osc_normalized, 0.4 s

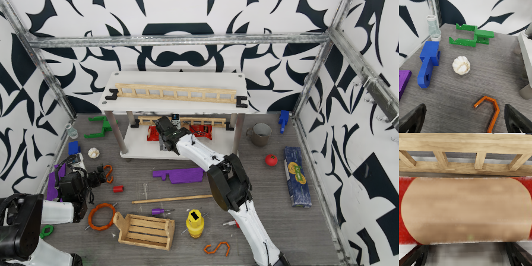R 507 12 79, 63 1 -78, 1 -100 0, 93. L 379 357 76, 89 20 -40, 24 -97 6, 93. Camera -110 -83 889, 63 0 -77, -1 -100 -1

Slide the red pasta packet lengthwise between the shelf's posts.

[0.054, -0.005, 0.010, 0.015, -0.019, -0.032, -1.00, 0.000, 0.000, 0.000, 0.000, 0.000, 0.000, -1.00]
